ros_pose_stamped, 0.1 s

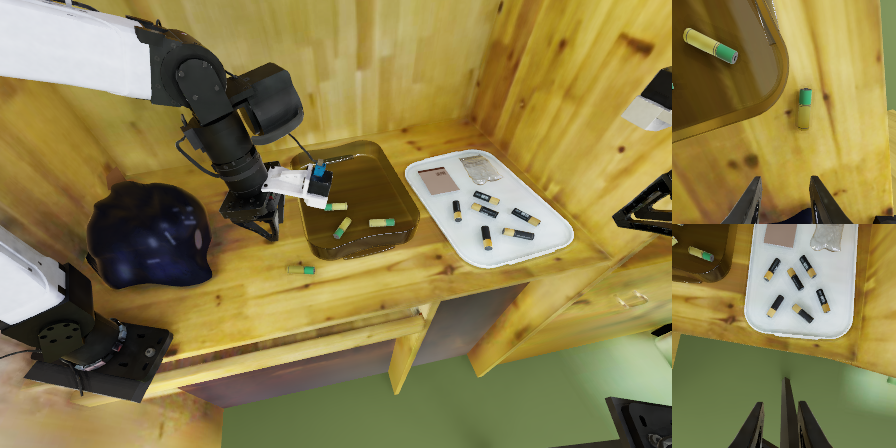R 177 -269 197, 43 25 -87, 50 -87 0, 26. L 197 170 98, -1 -15 -99, -100 -8 2, 36. Camera -77 -5 439, 64 17 -75, 17 -98 -7
right_pose: {position: {x: 0.1766, y: -0.2693, z: 0.1965}, orientation: {x: -0.934, y: -0.250, z: -0.246, w: 0.067}}
right_gripper: {position: 0.0261}
left_pose: {position: {x: 0.1975, y: 0.1698, z: 0.0977}, orientation: {x: 0.734, y: -0.675, z: 0.046, w: 0.058}}
left_gripper: {position: 0.0363}

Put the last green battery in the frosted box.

right_pose: {position: {x: 0.1767, y: -0.2693, z: 0.1966}, orientation: {x: -0.934, y: -0.250, z: -0.246, w: 0.067}}
right_gripper: {position: 0.0265}
left_pose: {position: {x: 0.1835, y: 0.1637, z: 0.0913}, orientation: {x: 0.727, y: -0.676, z: 0.087, w: 0.084}}
left_gripper: {position: 0.0364}
